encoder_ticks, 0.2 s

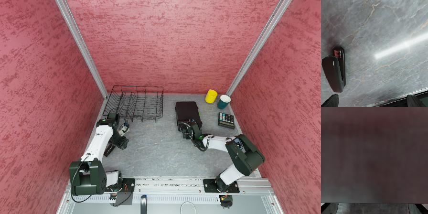R joints 31 93 37 5 21 20, 349 -169 30, 69 -1 -73, 3 -100 4, 85. L joints 3 75 57 -71 1 28, 207 313 114, 1 -1 -100, -42 -91 0, 80. Camera -113 58 898, 62 0 -78, 1 -100 1
2396,3106,2474,2110,2287,2281,85,2081,2898,2698,1237,2059,2365,80

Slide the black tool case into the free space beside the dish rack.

2368,3153,2530,2205,2284,2249,86,2081,2898,2698,1237,2059,2365,80
